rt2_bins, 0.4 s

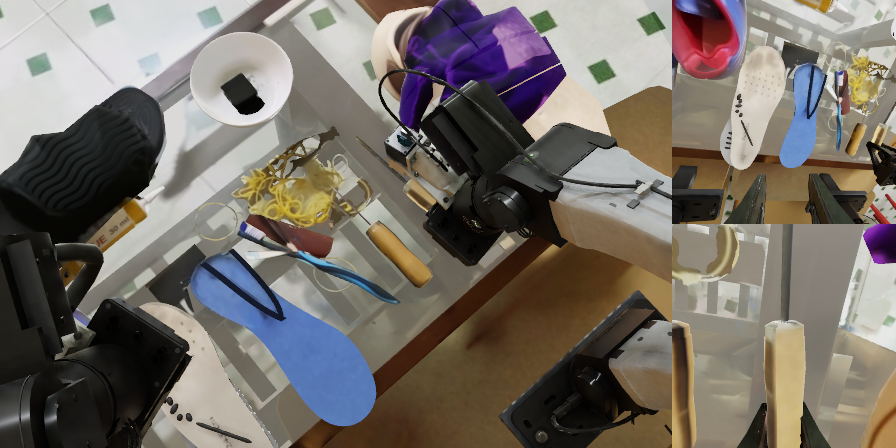R 229 -227 14, 19 3 -98, 17 -98 0, 21. L 275 92 198, 14 -22 -97, 29 -92 25, 32. Camera 153 4 746, 21 -17 -96, -64 -77 0

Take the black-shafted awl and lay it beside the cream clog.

0 128 128 128 128 128 128 219 128 128 128 128 128 128 168
